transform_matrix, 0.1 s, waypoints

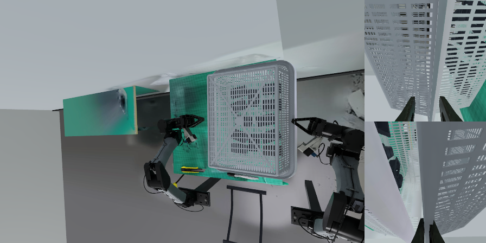R 448 -229 160, 32 95 1, 0 -1 100, 8. L 466 176 155, 10 -99 0, -1 0 -100, 33. Camera 469 -217 1038, -1 49 -87, -3 -87 -49
right matrix: -0.949 0.001 0.317 0.448 0.317 -0.006 0.948 -0.229 0.003 1.000 0.005 0.160; gripper: 0.008
left matrix: -0.994 -0.009 0.105 0.466 -0.105 -0.003 -0.995 0.176 0.009 -1.000 0.002 0.155; gripper: 0.033

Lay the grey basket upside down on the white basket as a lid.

right matrix: -0.944 0.007 0.331 0.448 0.331 -0.008 0.944 -0.231 0.010 1.000 0.006 0.162; gripper: 0.002
left matrix: -0.994 -0.012 0.112 0.461 -0.112 -0.004 -0.994 0.177 0.012 -1.000 0.003 0.140; gripper: 0.054
